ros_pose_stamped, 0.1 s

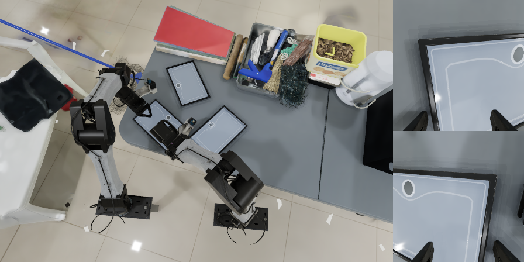R 288 64 26, 46 14 -88, -49 -79 -38, 65. L 402 210 26, -7 -39 -92, -64 -69 34, 66. Camera 5 -45 902, 35 2 -94, 9 -100 1
right_pose: {position: {x: 0.2881, y: 0.0644, z: 0.0264}, orientation: {x: -0.923, y: 0.294, z: -0.205, w: 0.141}}
right_gripper: {position: 0.0650}
left_pose: {position: {x: 0.4017, y: 0.2095, z: 0.0257}, orientation: {x: 0.920, y: -0.338, z: 0.034, w: 0.197}}
left_gripper: {position: 0.0664}

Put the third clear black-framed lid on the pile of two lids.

right_pose: {position: {x: 0.2903, y: 0.0724, z: 0.0204}, orientation: {x: -0.923, y: 0.296, z: -0.196, w: 0.145}}
right_gripper: {position: 0.0661}
left_pose: {position: {x: 0.3945, y: 0.2028, z: 0.0206}, orientation: {x: 0.917, y: -0.344, z: 0.020, w: 0.200}}
